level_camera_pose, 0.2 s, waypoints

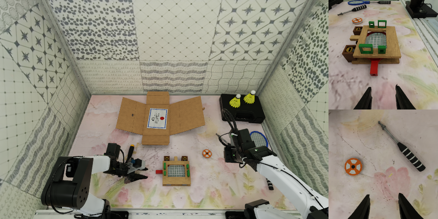R 309 775 367, 0 89 46, 100 1 -2, 41. L -93 828 295, 90 44 -1, 0 -1 -100, 34. Camera 882, 0 77 64, 100 0 0
R577694342500589546600501498041 L477707324590544499500499400034

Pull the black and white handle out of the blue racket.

R591690345495572569600498509042
